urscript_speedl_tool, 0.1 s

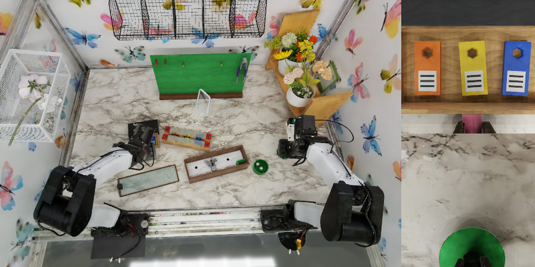R 336 854 359, 2 95 32, 100 0 -6, 16. L -229 881 365, -8 91 41, 99 1 17, 15. Camera 901, 0 89 45, 100 0 0

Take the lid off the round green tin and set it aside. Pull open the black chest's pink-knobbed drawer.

speedl(in_tool([-0.014, 0.006, 0.030, -0.01, -0.02, 0.01]), a=5) # right
rq_move(254) # right
speedl(in_tool([0.000, 0.000, 0.000, 0.00, 0.00, 0.00]), a=5) # left
rq_move(226) # left
